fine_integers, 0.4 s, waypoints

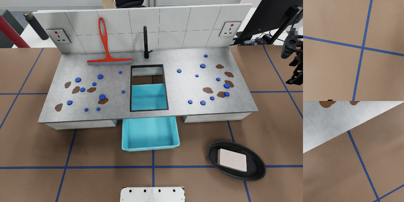R 531 -589 233, 13 -24 -96, 89 -40 22, 87. L 506 791 238, 2 3 -100, 14 -99 -2, 87. Camera 154 -2 700, 49 0 -87, -2 -100 -1
53137,-58925,23250,24209,15297,-235,8689,50612,79117,23788,-31097,-2236,-371,8742

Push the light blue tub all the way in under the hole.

51924,-41560,25299,16533,21573,-221,8689,50612,79116,23789,-31097,-2236,-371,8743
